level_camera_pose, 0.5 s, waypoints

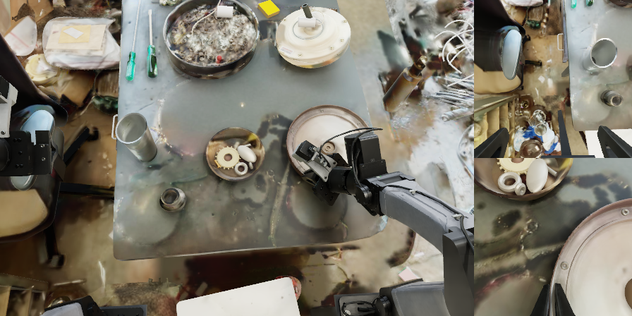R 168 851 308, -53 77 36, 55 -1 84, 7. L -359 589 259, -2 89 45, 100 1 4, 92. Camera 885, 0 92 39, 100 0 0
R542713327447577536555499584007 L410647315498589545600501504092

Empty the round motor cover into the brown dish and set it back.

R541713326445577534553501585049
